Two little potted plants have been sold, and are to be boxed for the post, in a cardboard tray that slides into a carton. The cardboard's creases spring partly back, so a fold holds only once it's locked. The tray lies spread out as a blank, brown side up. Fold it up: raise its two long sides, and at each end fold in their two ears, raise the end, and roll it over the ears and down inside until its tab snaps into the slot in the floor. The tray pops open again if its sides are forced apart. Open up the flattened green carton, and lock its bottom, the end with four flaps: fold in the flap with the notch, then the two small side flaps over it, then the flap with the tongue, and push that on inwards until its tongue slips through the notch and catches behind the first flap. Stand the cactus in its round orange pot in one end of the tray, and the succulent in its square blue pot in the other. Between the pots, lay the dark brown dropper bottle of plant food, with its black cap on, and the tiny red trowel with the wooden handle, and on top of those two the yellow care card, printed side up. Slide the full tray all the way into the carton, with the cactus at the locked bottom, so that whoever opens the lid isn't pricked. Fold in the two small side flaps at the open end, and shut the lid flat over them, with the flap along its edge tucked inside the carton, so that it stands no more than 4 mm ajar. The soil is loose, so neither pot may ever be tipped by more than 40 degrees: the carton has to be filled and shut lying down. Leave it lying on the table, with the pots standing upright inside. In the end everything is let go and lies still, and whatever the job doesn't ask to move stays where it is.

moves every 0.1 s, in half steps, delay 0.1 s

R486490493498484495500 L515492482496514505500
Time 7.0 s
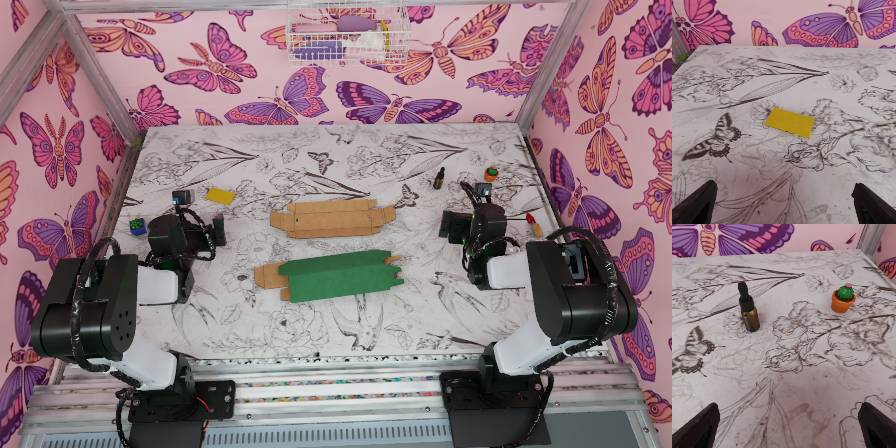C557 R579702385510546588599498490091 L423699383500541591600496502092

R471482485494468492500 L528484463490528511500
R459470479493456489500 L543478445486542516493
R456466476492448487500 L549484435481548519493
R451474472489444483500 L546508436475544517495
R448478473487442483500 L542524441472540513500
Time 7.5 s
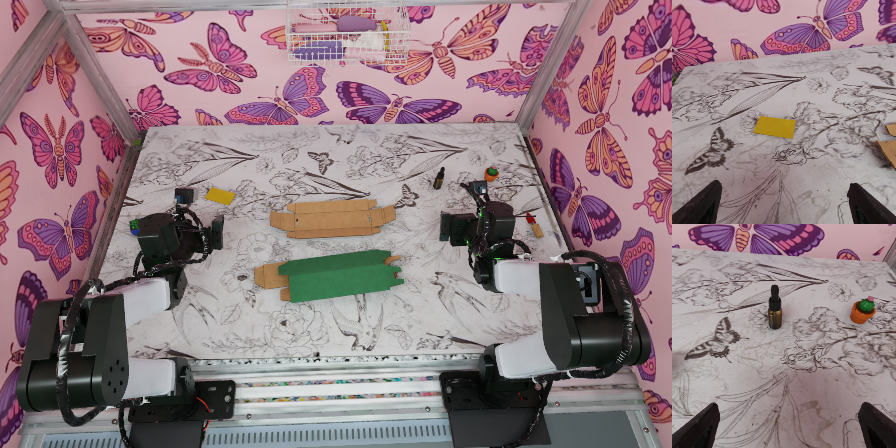C557 R575698382495548588599493509091 L428691378511541590599504486085

R444474474489442483500 L535524449473534510500
R444472472488442485500 L531512456480532510500
R445472470488440485500 L538494452481538512494
R446472468488440485500 L547486445482544515494
R444478465488440485500 L556488437479550516494
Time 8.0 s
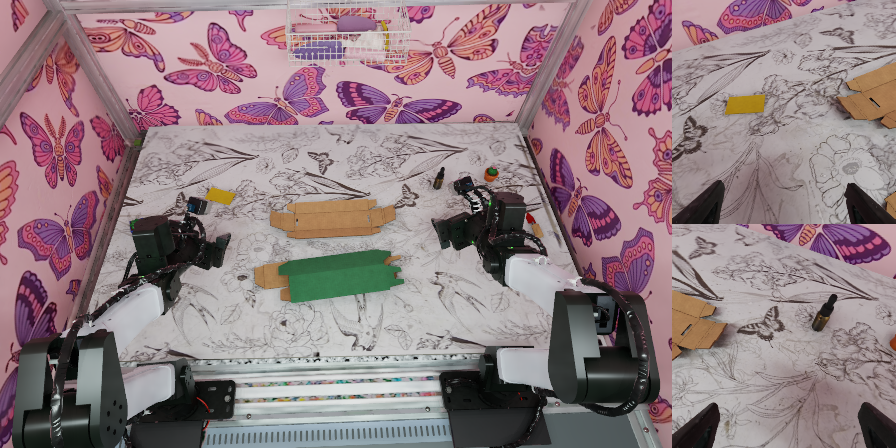C557 R567692378472555579590486541091 L433693369524554581594509466080

R444480461488440485500 L563498431478554515500
R443486458488440485500 L572514430475556517494
R441486456488440487500 L576520429473556516500
R440494455488440487500 L577522432475556517494
R436502454486440486500 L572522436477554517500
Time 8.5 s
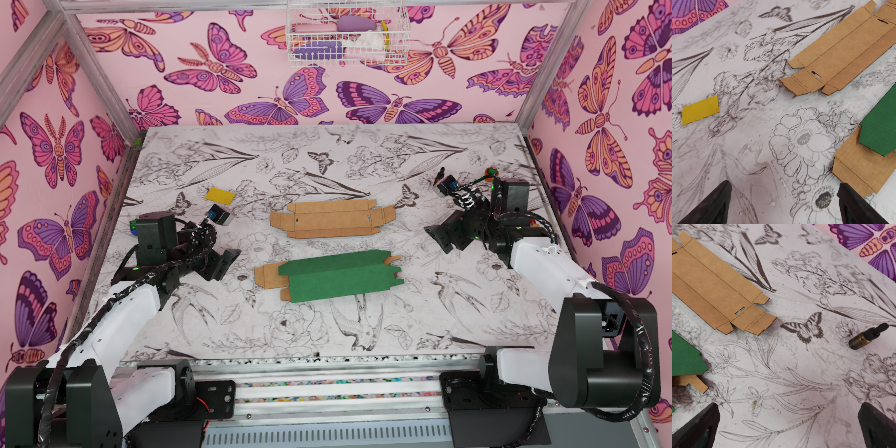C557 R559688373455563563570481569091 L444692360539565565578514439071

R435514451486440486500 L571524438477554517495
R438518453485440488500 L568526439477552517500
R442520454487440489500 L568524441478552515495
R441518456487440489500 L565522443478550515500
R442516454487440489500 L561522443477550517494
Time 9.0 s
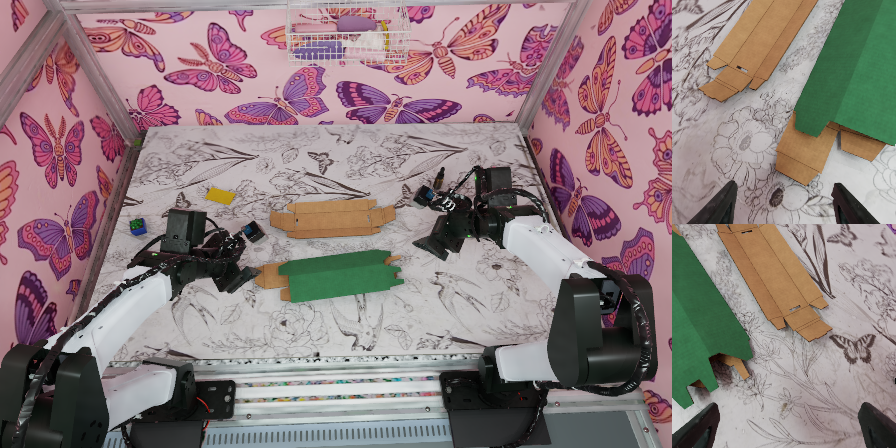C557 R550690367443572540541482589091 L457696351549576542552512416064

R445514453487442489500 L558520444479548516500
R461508461489458494500 L537514456485534514500
R467508463491462497500 L529512459485530512500
R470506466491466497500 L526512463487526512500
R466506469491466497500 L529510466487526512500
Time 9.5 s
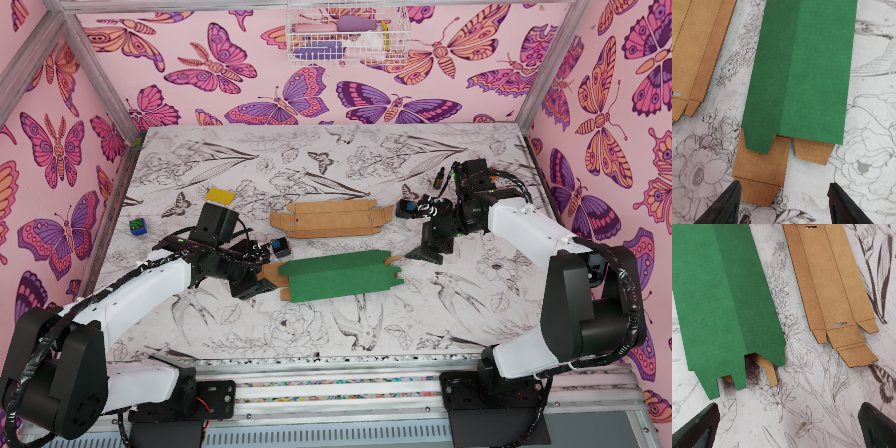C557 R543693363441578520513484598091 L468700344551583522529508405059

R470504470490470499500 L524510468488522510500
R472504471490474499500 L511506476488514509500
R476502472490476499500 L502502482492508506500
R475502474490476499500 L497500484494506504500
R477502475490478499500 L498498487494504504500
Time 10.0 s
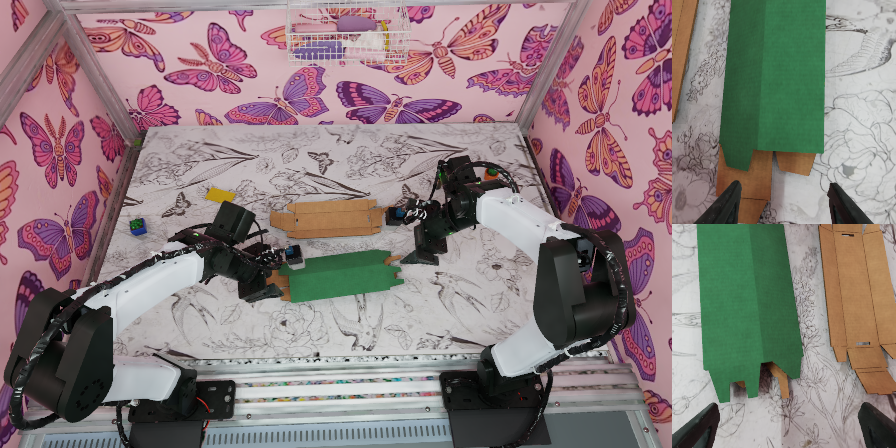C557 R539694361441580509497486599091 L471701341549586514519505402059

R477504475490478499500 L498498487495504502500
R480502474490480499500 L498498487495504502500
R485500478490484499500 L500500489495504502500
R492498482491490501500 L501498492
R495498483491494501500 L500498494
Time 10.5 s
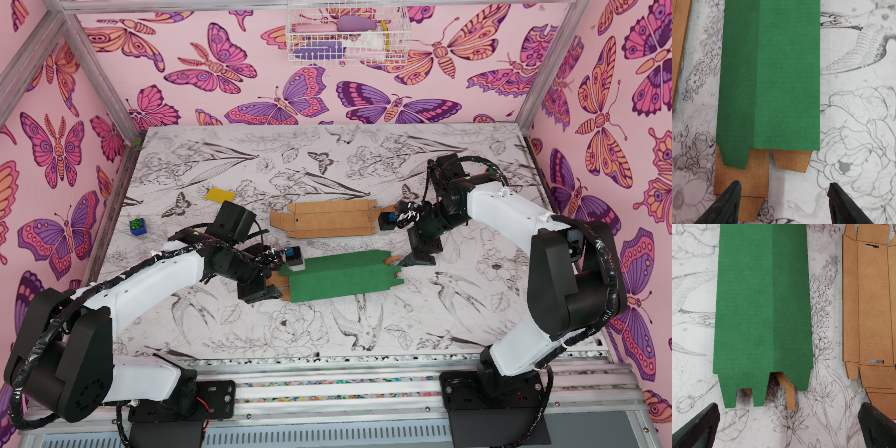C557 R536695359442582502487488598091 L471701340548587512517504402059

R495500485493496502500 L499500497
R495500485493496502500 L501502498
R494498487493496502500
R494498492495498502500
R495496496
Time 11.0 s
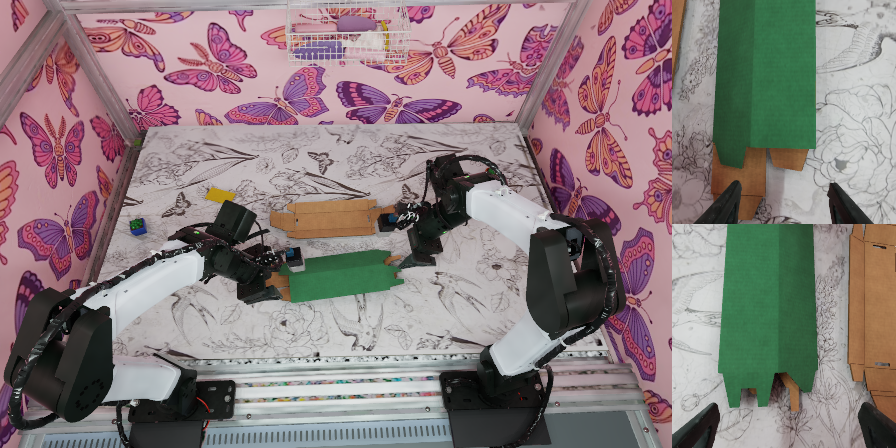C557 R536695358442582499485490598091 L471701340548587511517504401059

R497498497
hold
hold
hold
hold
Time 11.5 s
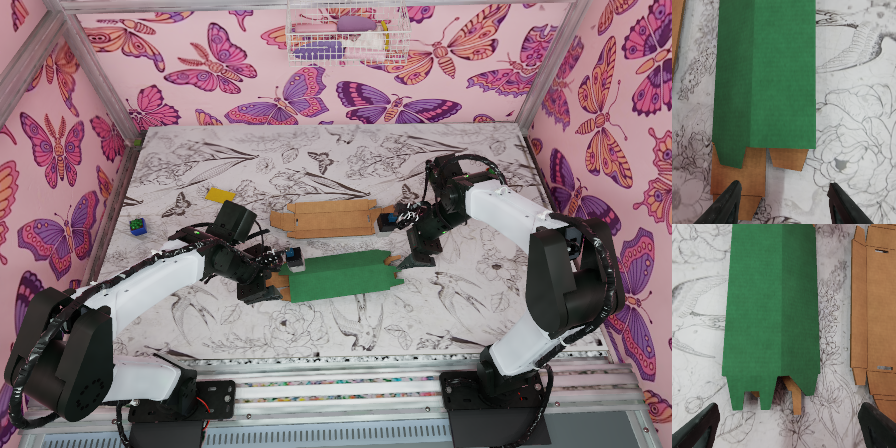C557 R535695357442581498484491598091 L471701340548587511517503401059

L502528501
L506552502
L504554501498500499500
L504556499
L506544506501500496500
L507544505
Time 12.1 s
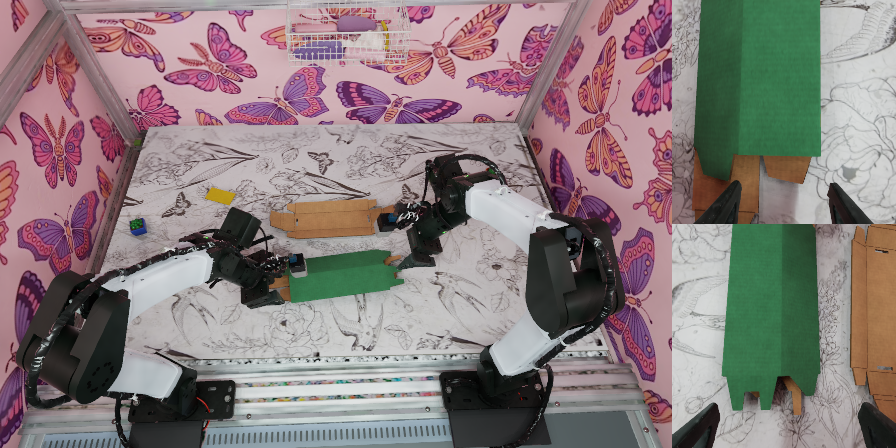C557 R535695357442581498484491598091 L471708340547588509516501401059

L506540502
L504530501
L503524499499500497500
L499522496
L499522491
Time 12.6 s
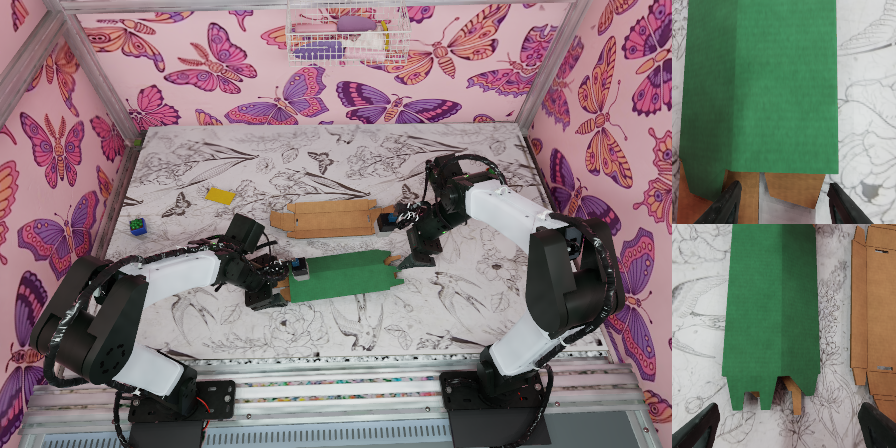C557 R535695357442581498484491598091 L472715341547588509516502401059

L496522488
L494524487496500501500
L494524487
L495518490
L495514490
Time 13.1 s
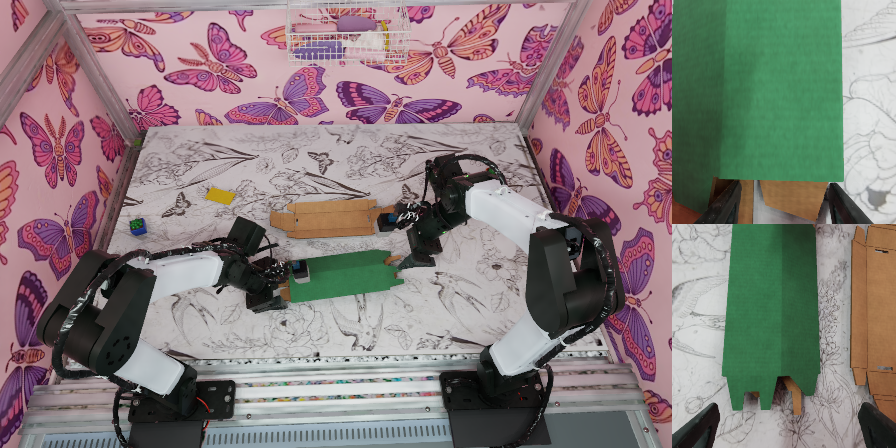C557 R535695357442581498484491598091 L472718341547588509516501401059

L495510490
L496512488
L496510488
L496510488
L494510487
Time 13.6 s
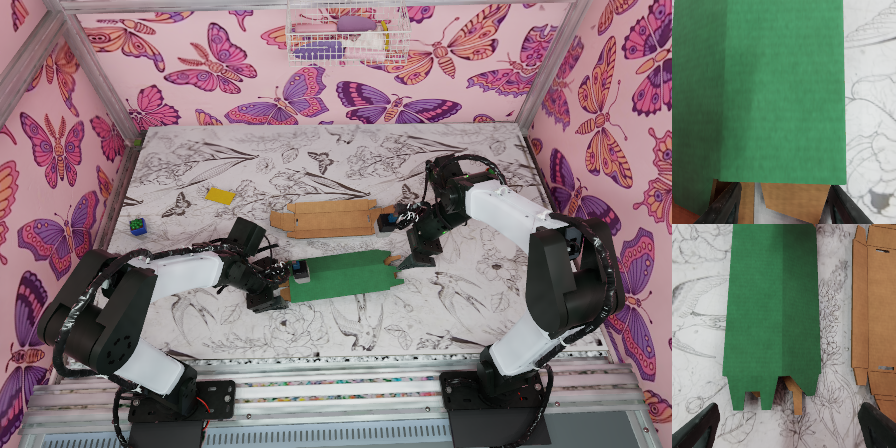C557 R535695357442581498484491598091 L472718341548587509516501401059

L493510489
L493508489
L493508489
L493508489495498502500
L493508489495498502500
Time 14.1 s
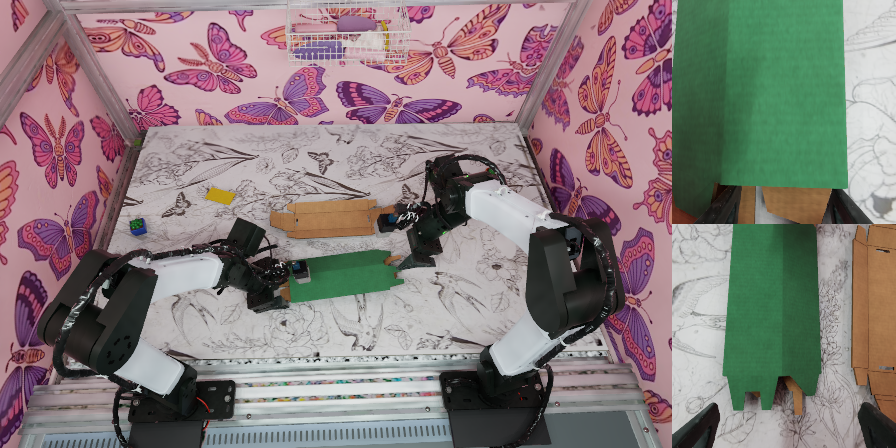C557 R535695357442581498484491598091 L473718341549587510516502401059

L493508489
L493508489494500504500
L493508489494500504500
L493508491496500505488
L493506491497498503488
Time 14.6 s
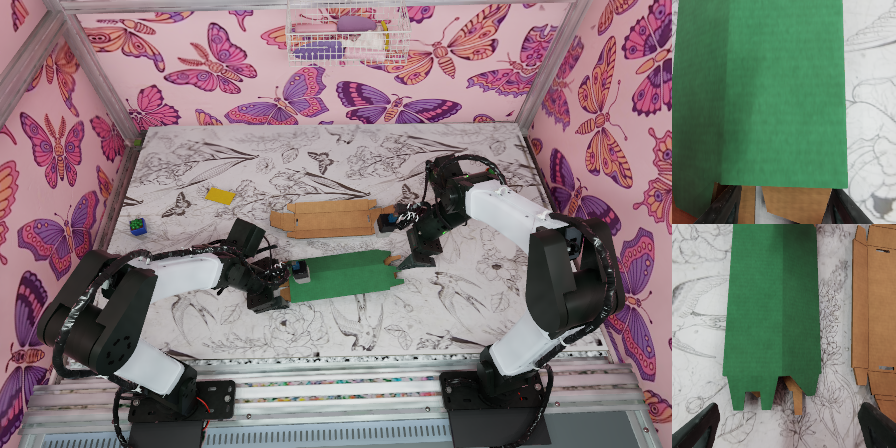C557 R535695357442581498484491598091 L473718341549586510516503401059

L492506493497498503486
L491506495498498506491
L492506497498498506486
L493504502501498504490
L493504502501498504491
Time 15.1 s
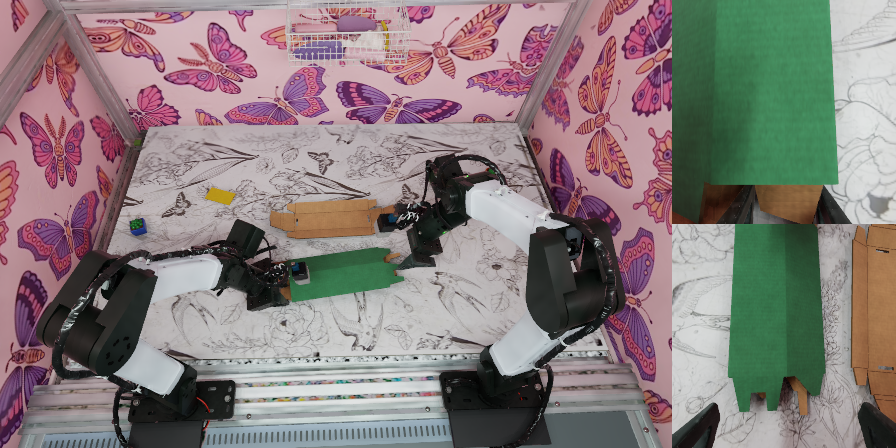C557 R535695357442581498484491598091 L473718341550586510515502401040

L493504502501498504492
L492502504488498504490
L492502504476498502490
L494500504464500500490
L493500502458500500490
L491500497455500501490
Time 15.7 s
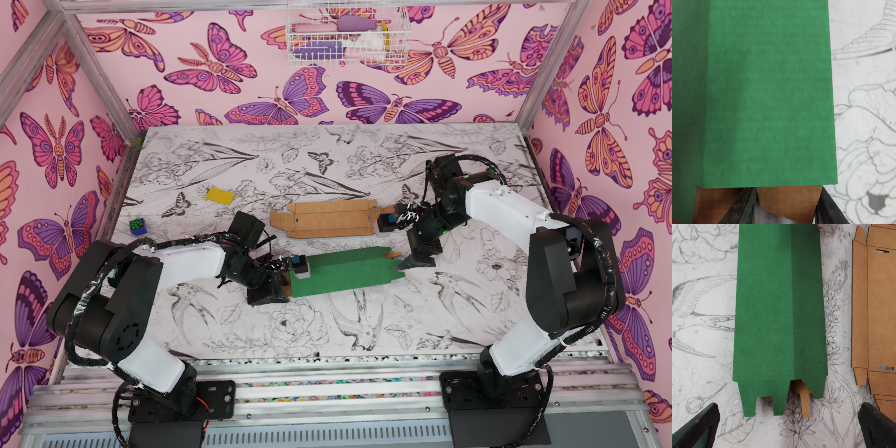C557 R535695357442581498484491598091 L474717342552586501515492401038

L488502492454500503490
L488502492454500503490
L487502493454500503490
L487504493454502503504
L486504493454502503500
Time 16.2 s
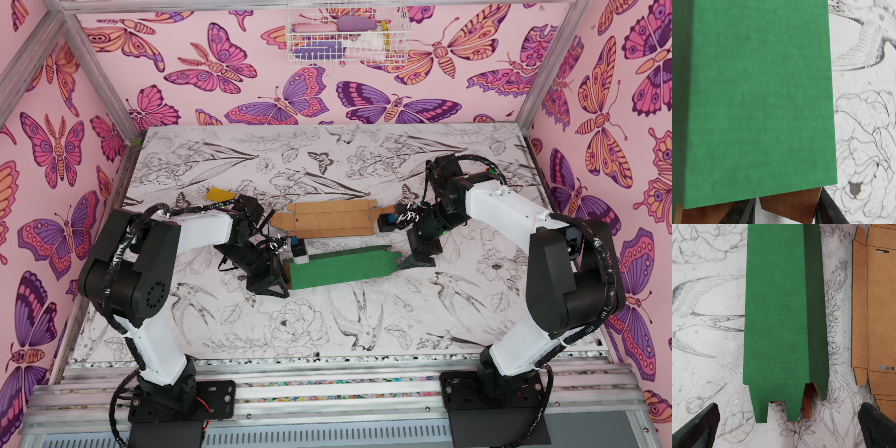C557 R535695357442581498485491598091 L474715343555580477514464408038

L486506491466502505490
L487510489480502508490
L487510489490504509490
L487512489494502511504
L484512490494502511500
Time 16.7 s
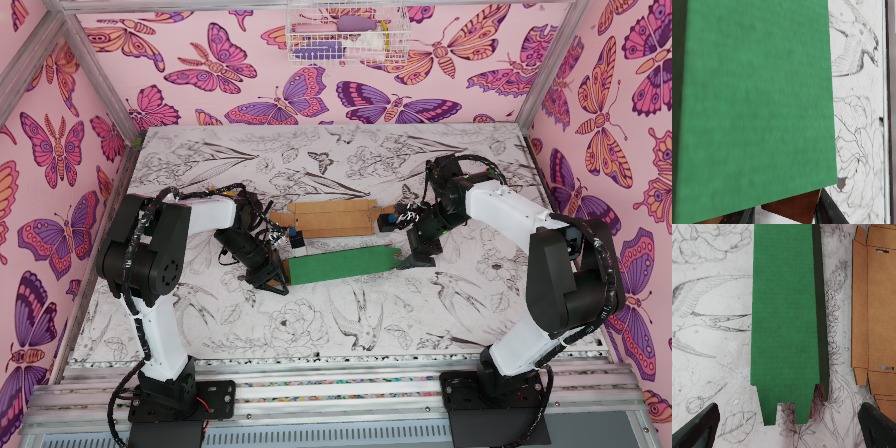C557 R535695357442581498485491598091 L474714343557575466513451414038

L484512490494502511490
L486512491492502510490
L489510490494502511490
L489510490495502509504
L487512489497502509500
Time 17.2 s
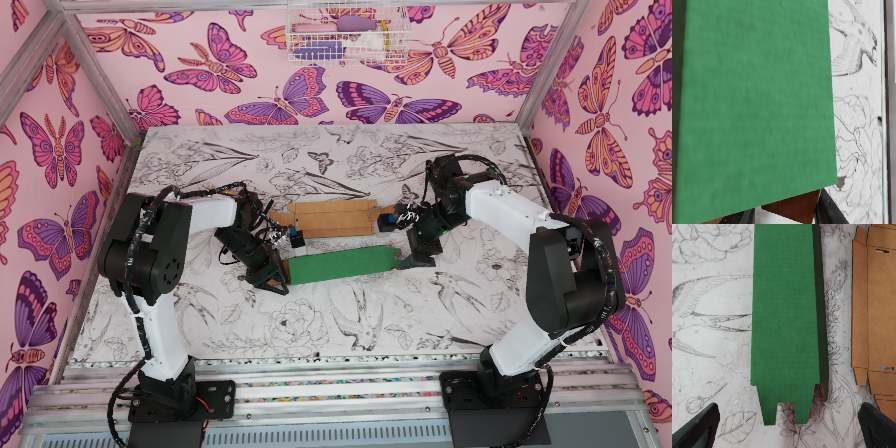C557 R535695357442581498485491598091 L474714343557574465513450414038

L486512491497500509490
L487512489495500509490
L487512489497502509490
R484510497494500498500 L487512489497502509504
R468518495490498499500 L487512489497502509500
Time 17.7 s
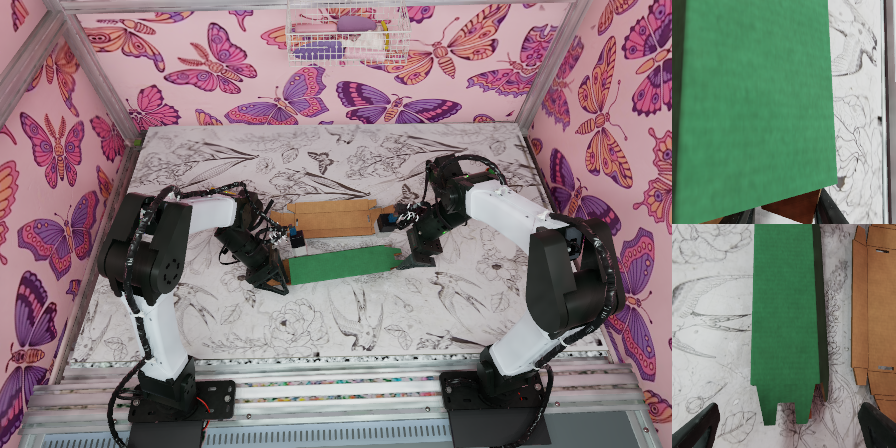C557 R535695357442581498485491598091 L474714343557574465513450414038

R456526493486498497500 L486512491495500509490
R452534498484500498500 L487512489495500509490
R467524509488504498500 L487512489495500509504
R481510517496504499500 L489512490495502509500
R489522526 L489512490497502509490
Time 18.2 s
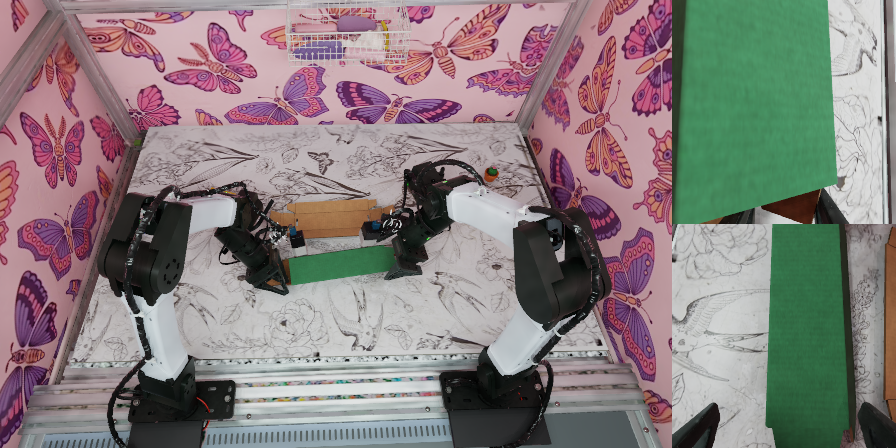C557 R528699353443582489482501598091 L474714343557574465512450414038

R490540528 L489512490497502509490
R488554528 L487512489497500509504
R493546521 L486512491497500509500
R494542517 L486512491497500509490
R494538517 L487512489497500509490
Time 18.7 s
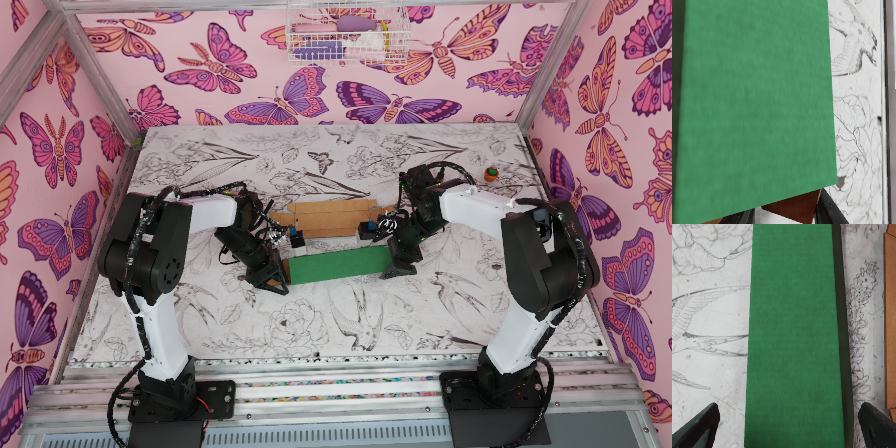C557 R527704356443581490483500599091 L474714343557574465512450414038

R495540513 L487512489497502509504
R497540509 L487512489497502509500
R497536509 L487512489497500509490
R496534511 L487512489497500509490
R497536509 L486512491497500509504
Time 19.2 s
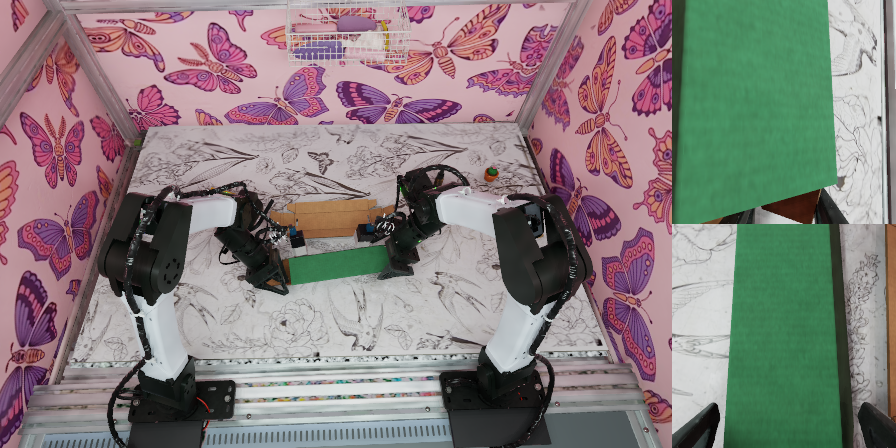C557 R526708358442581491483499599091 L474714343557574465512450414038

R497536508 L486512491497500509500
R498530506 L487512489497500509490
R501524504 L487512489497502509490
R501518504 L487512489497502509504
R501518503 L486512491497500509500
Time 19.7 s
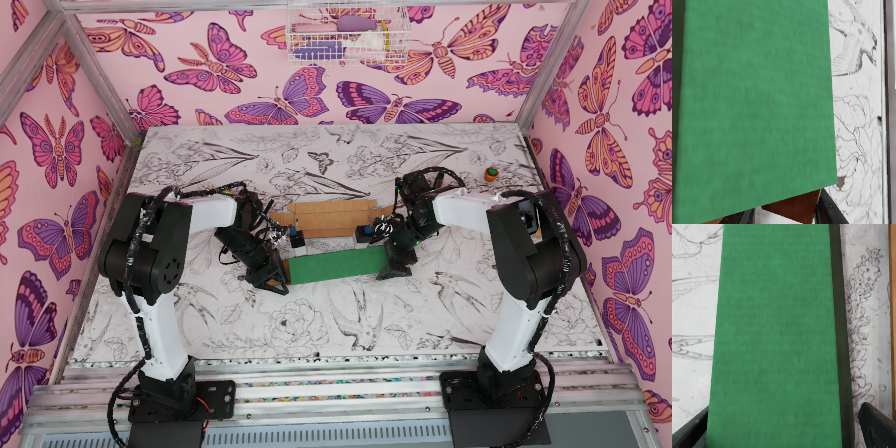C557 R525711358442581491483499599091 L474714343557574465512450414038

R501518503 L486512491497500509490
R501518503 L487512489497500509490
R502516501 L487512489497500509504
R501508503 L487512489497500509500
R499502502 L487512489497500509490
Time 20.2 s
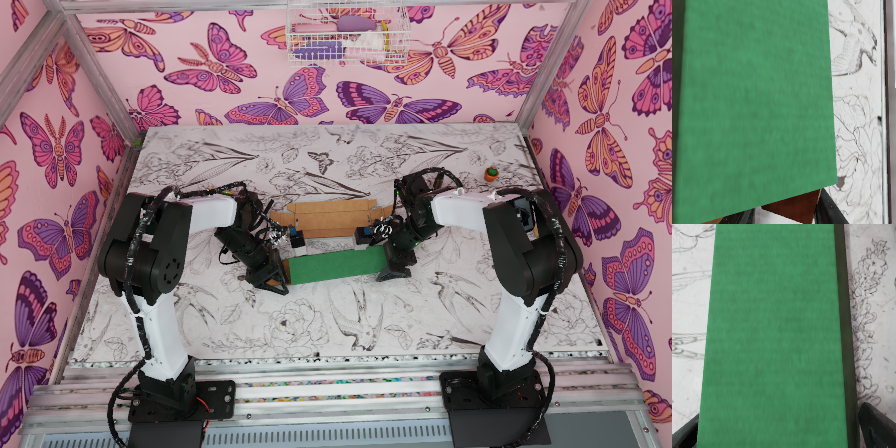C557 R525713358443582490483500599091 L474714343557574465512450414038

L487512489497500509490
L487512489497500509504
L487512489497500509500
L487512489497500509490
R499502504492500499500 L487512489497500509490
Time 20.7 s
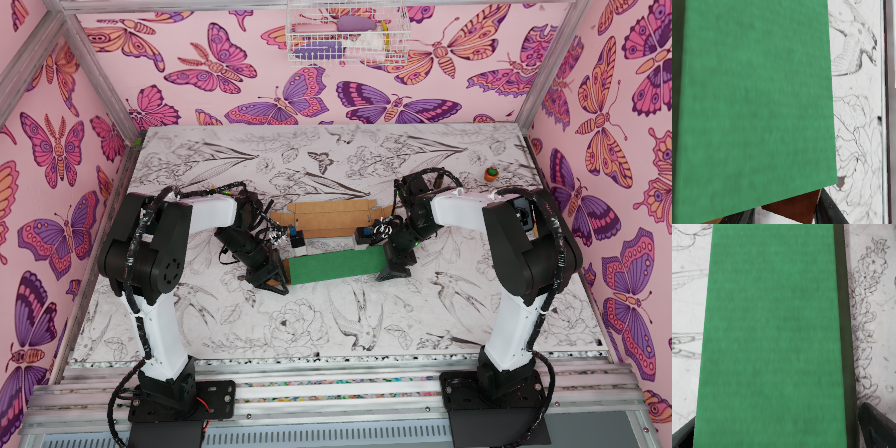C557 R525713359443582491484500599091 L474714343557574465512450414038

R499502510484500498500 L487512489497500509504
R498498512485500499490 L487512489497500509500
R499492508491500501490 L487512489497500509490
R502494501493502502483 L489510490497502508495
R503498499493502502489 L494506494
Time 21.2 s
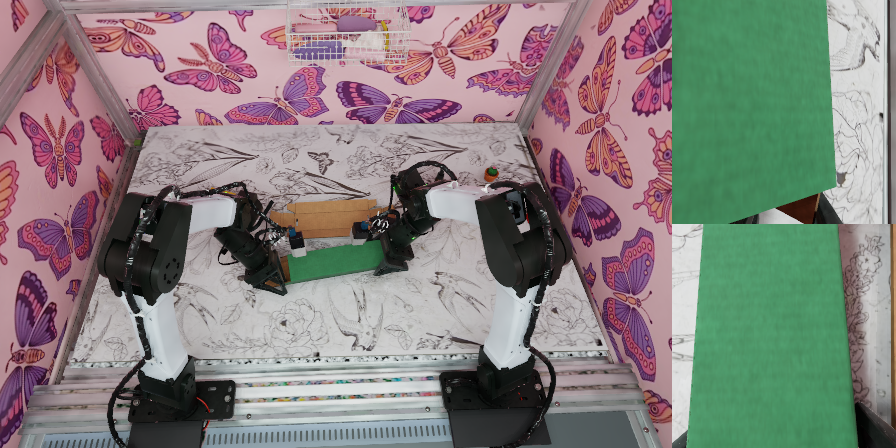C557 R524714361444582488483503599081 L472715343555575465514450415032

R503498497491502501483 L496502494
R505502493491500501488 L503492503
R505502491489500500492 L504488506503500499516
R504502489490500499494 L504484508505500498516
R504502489491500501494 L504488512507500498509
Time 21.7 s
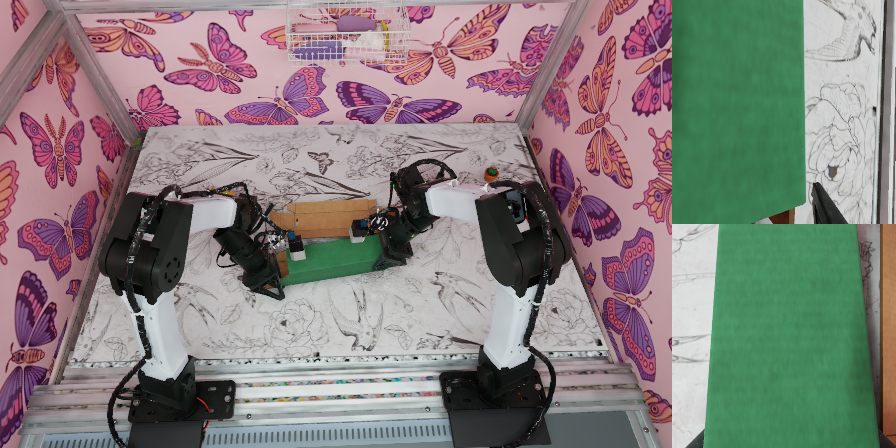C557 R524713363443582488483502599068 L471715340554574460515445418041

R506504489492500499494 L504494518513500500500
R506504489492502499504 L504494518513500500500
R504502489492500499500 L504494518513500498500
R504502489492500499500 L503494520513500498500
R504504489492500499500 L503494520513500498500
R504504489494500500500 L503494520513500498500
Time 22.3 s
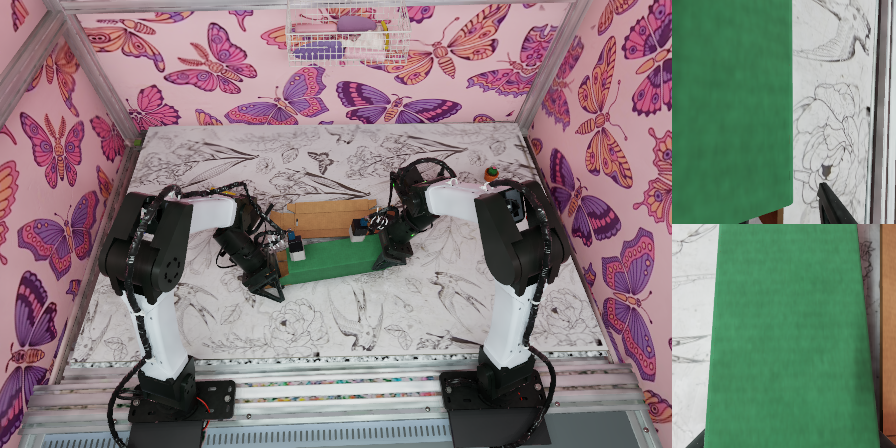C557 R524713363443582487483504599067 L471715339554574459515444418045

R504504489 L504494518513500498500
R504504489 L506494519511500498500
R504504489 L506494519510500495500
R504504489 L507494517508500494500
R504504489 L507494517508500494500
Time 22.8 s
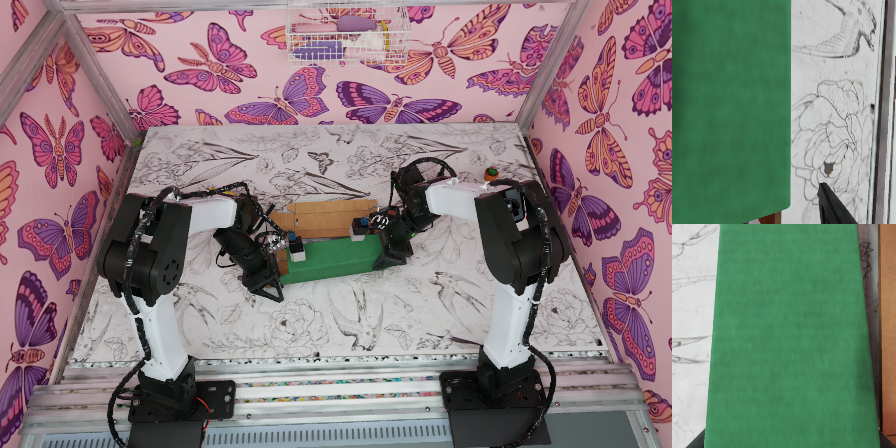C557 R524713363443581487484504599067 L471715340552576461516447417045

R504504489 L507494515506500494500
R503504491 L508496513506500494500
R503504491 L509496512506500496500
R503504491 L509496512504500495500
R503504491 L507496511
R505504493 L506496508
R503504492 L506496506
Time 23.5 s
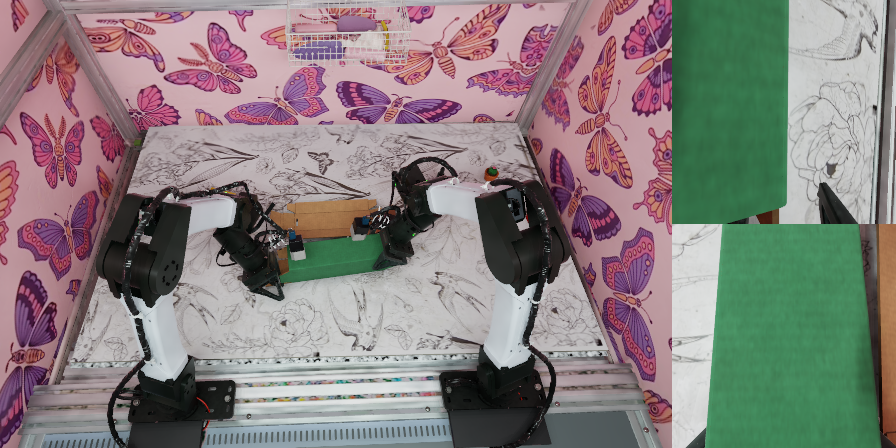C557 R524713363442581487484505599067 L471714341552577462515448416045

R503504492 L506498502
R503504492 L504498501
R503504492
R503504492
R503504492
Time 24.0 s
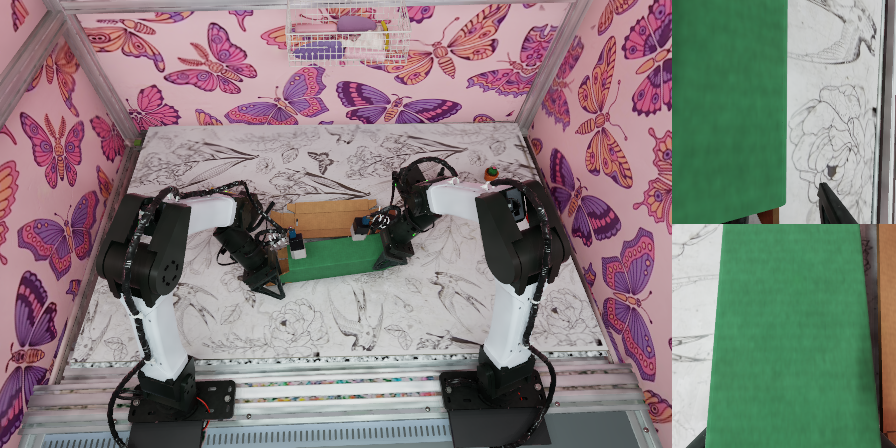C557 R524713363442581487484505599067 L472714341553576462515448416045

R503504492
R503504492
R503504492
R503504492 L480486495
R503504492 L460472492
R503504492 L441458492
R503504492 L427448485
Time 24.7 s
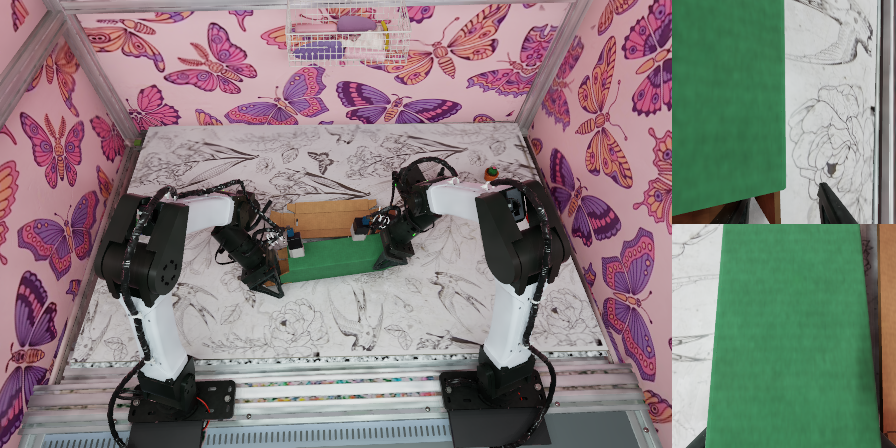C557 R525713362443581486483505598067 L470713343555576465513450414046

R501504496 L445456470501504503500
L467470456504510499500
R501504485499510497500 L483482453508512496500
R500506470501514498500 L487492453511510493500
R499504461503518499500 L491496461513510492500
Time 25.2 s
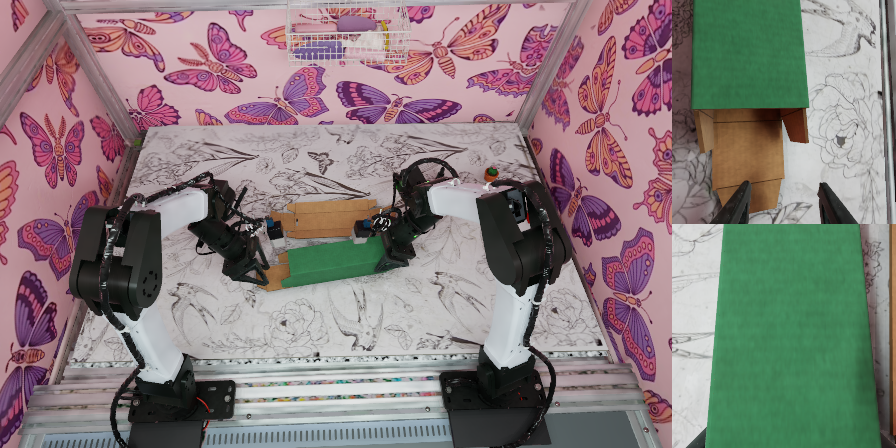C557 R525713360442580485482505598067 L463706347558578476510465407046

R495504466507520498500 L494496468517508489500
R494504475510522497500 L497494473518506485488
R495504479512524496500 L499494474519506483488
R495504485512524496500 L499494474516506485486
R493504495512524496500 L501494475514506486492
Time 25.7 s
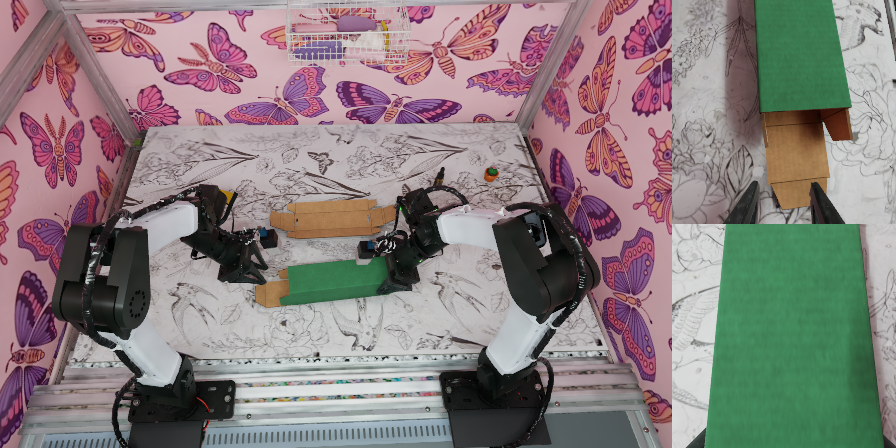C557 R526713346441580488488506599067 L462706347562578489503484401033

R494502504512522496500 L501496473508504488500
R495502513512518496500 L501498468501502490500
R495502513510518497500 L501500467497502490492
R496502511510516497500 L499500466494502492492
R497500508508518496500 L500500464494502492495
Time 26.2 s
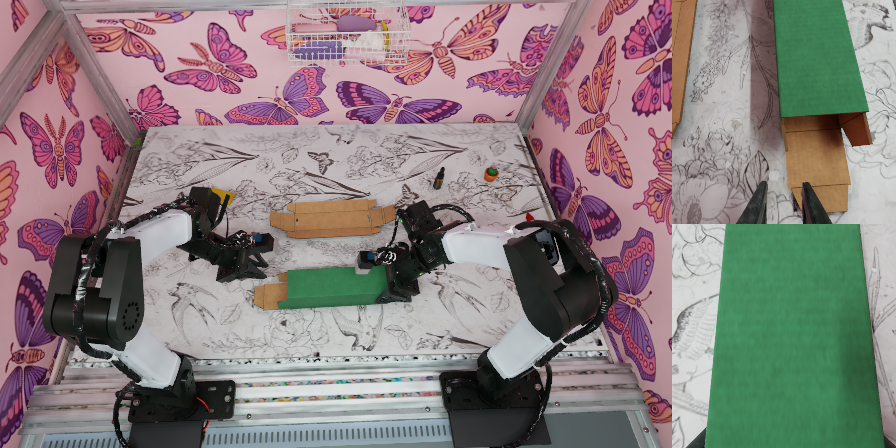C557 R525713342440580494494502600067 L463705349566575498499498400021

R499500504506518496500 L500500464496500492500
R499502504506516496500 L501500462496500492500
R498502506508514496500 L500502464494500494500
R498500512508512496500 L500502464489500494500
R497500514508512496500 L498504463485500495500
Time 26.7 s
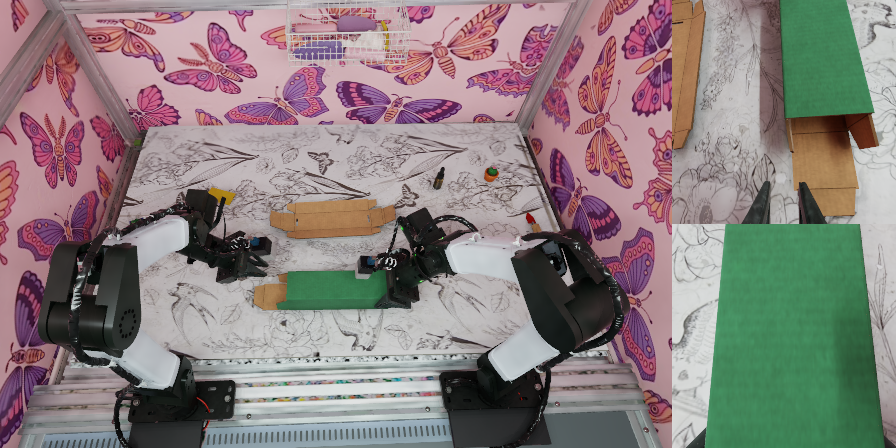C557 R525714339440580497498502600067 L463704349568573503497506400019

R498500518506510496500 L498506459482498496500
R498500518505510498500 L498506459482498498500
R497500520507508498500 L499506461482498498500
R497500520507508498500 L501500473485498499500
R498500518505508498500 L500500483490498499500
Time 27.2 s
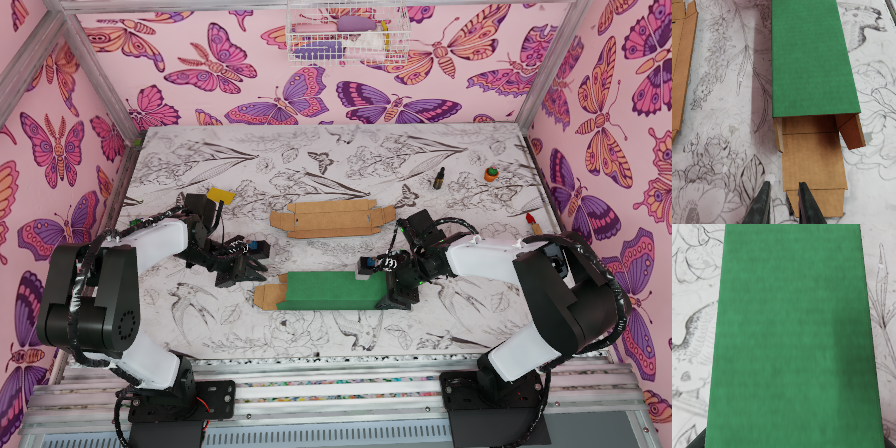C557 R525714339440580498499502600067 L463704346570572500497503400019

R498500518505508498500 L499500491494498500500
R498500518507508498500 L499502496
R498500518507508498500
R498500518505508498500
R498500518505508498500
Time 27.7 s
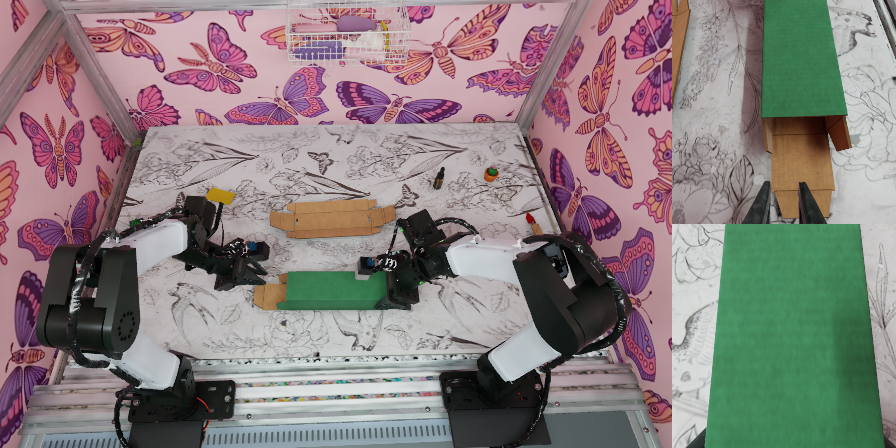C557 R525714339440580498499502600067 L463704344570571498498499400019

R498500518505508498500
R498500518507508498500 L507516492501498496500
R498500518505508498500 L514530484502498494500
R498500518505508498500 L517536481503496492500
R498500518507508498500 L516522497506496494500
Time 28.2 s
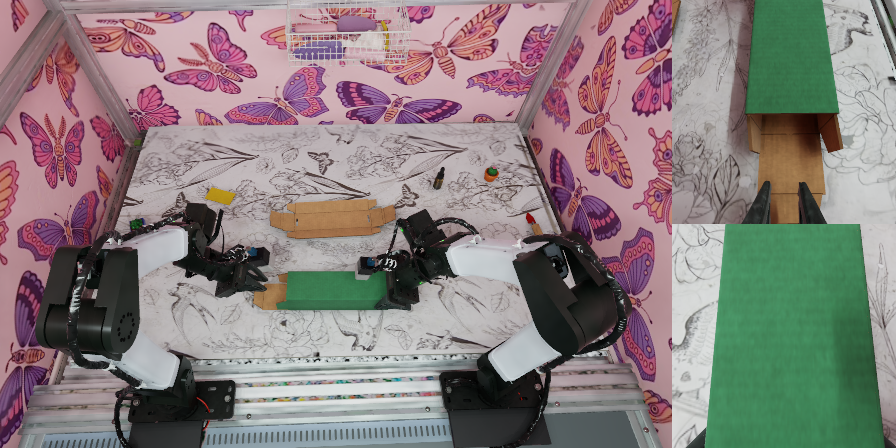C557 R525714339440580498499502600067 L463707342571571497499497400019

R498500518505508498500 L524510511509498493500
R498500518505508498500 L528504516512498491500
R498500518505508498500 L529504513510498491500
R498500518507508498500 L522504510506498494500
R498500518505508498500 L519502513508500494500
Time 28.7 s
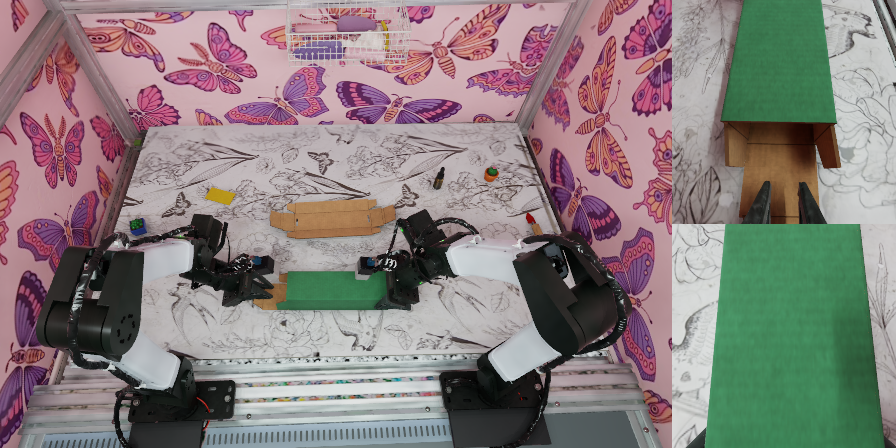C557 R525714339440580498499502600067 L466711339573568499502496400019

R498500518505508498500 L519502513508500494500
R498500518507508498500 L523506508506500494500
R498500518505508498500 L524508504504500495500
R498500518505508498500 L521506507504500495500
R498500518505508498500 L514502509
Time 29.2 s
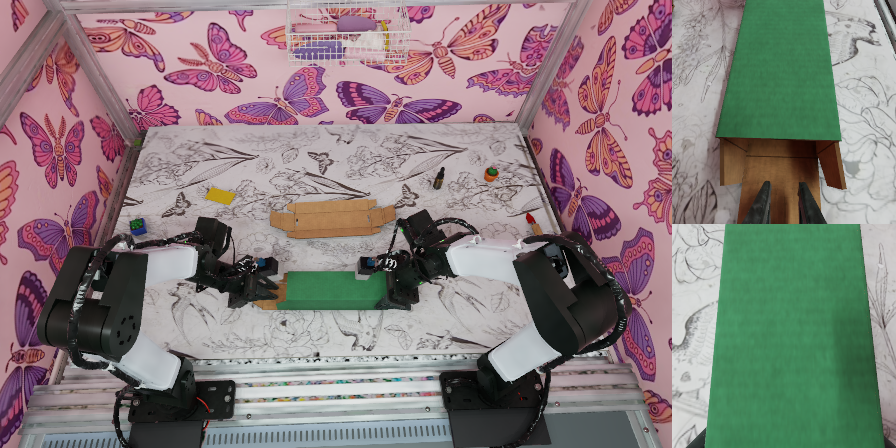C557 R525714339440580498499502600067 L469712339575566501503498400019

R498500518507508498500 L509502510
R498500518505508498500 L508504507
R498500518505508498500 L507504505
R498500518507508498500 L508504503503502499540
R498500518507508498500 L506504502502502501540
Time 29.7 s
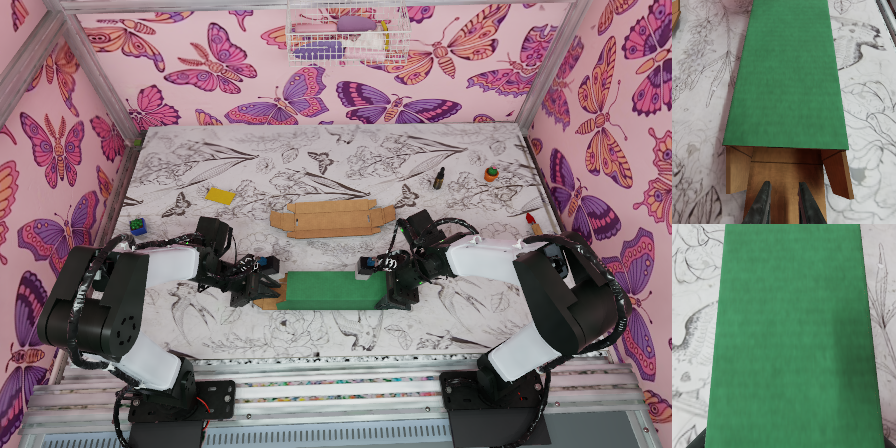C557 R525714339440580498499502600067 L470712340576565502504499400019

R498500518505508498500 L504504501500502500526
R498500518505508498500 L501504503502500501505
R498500518507508498500
R498500518507508498500
R498500518505508498500
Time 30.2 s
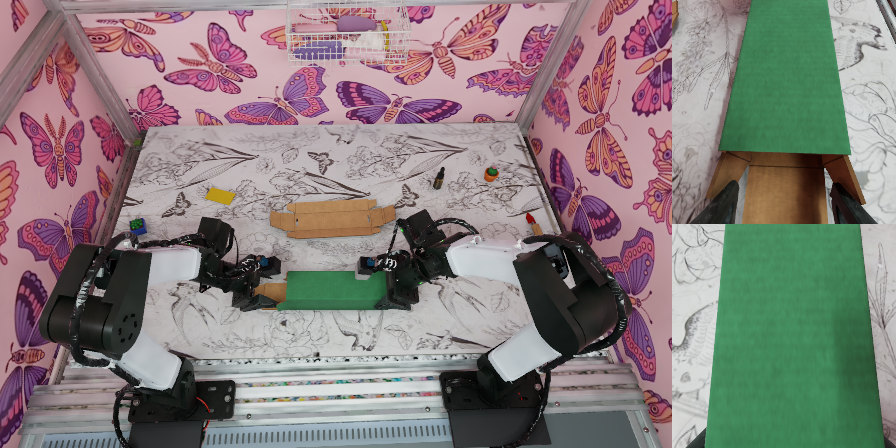C557 R525714339440580498499502600067 L471713341576565502503499400062

R498500518505508498500
R498500518505506498500
R498500518505506498500
R498500518507506498500
R498500518507506498500
R498500518505506498500
R498500518505506498500
R498500518505506498500
R498500518507506498500
R498500518507506498500
R498500518505506498500
R498500518505506498500
R498500518505506498500
R498500518507506498500
R498500518507506498500 L498482499501500504492
R498500518505506498500 L498464499499500508492
R498500518505506498500 L500448500499500510487
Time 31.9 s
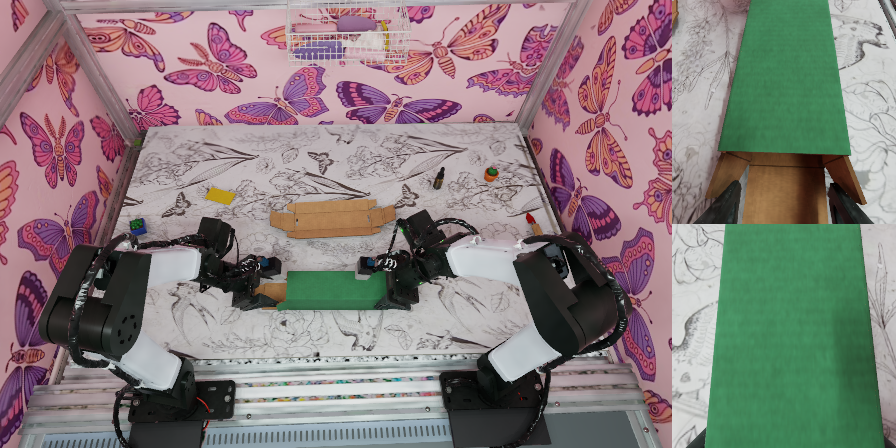C557 R525714339440580498499502600067 L471713341576565502503500400059

R498500518505506498500 L501440504498500512491
R498500518505506498500 L497424501496498518500
R498500518507506498500 L496410494492498523500
R498500518507506498500 L494432492491498518500
R498500518505506498500 L493464491489496513500
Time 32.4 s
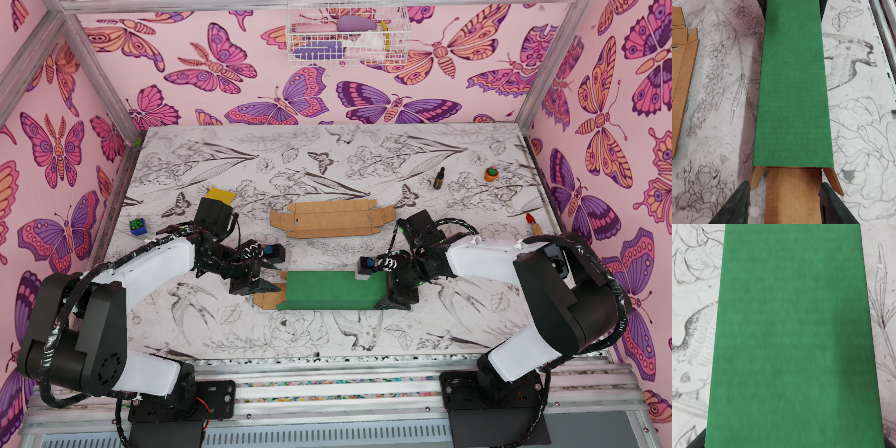C557 R525714339440580498499502600067 L472699342570571504502504400047

R498500518505506498500 L514502484485496518500
R498500518507506498500 L543510488487496523500
R498500518507506498500 L566506498493496525522
R498500518505506498500 L571504515497492527522
R498500518505506498500 L570506525499488527532
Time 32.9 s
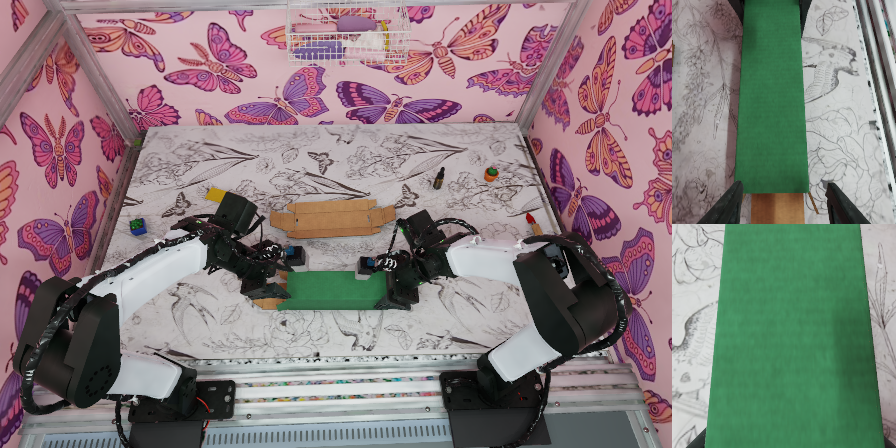C557 R525714339440580498500502600067 L479696337561579498498500400062

R498500518507506498500 L571506527501486528521
R498500518507506498500 L547530528501486520511
R498500518507506498500 L525550526502486511500
R498500518505506498500 L505562523500488506500
R498500518505506498500 L500548517501492503500
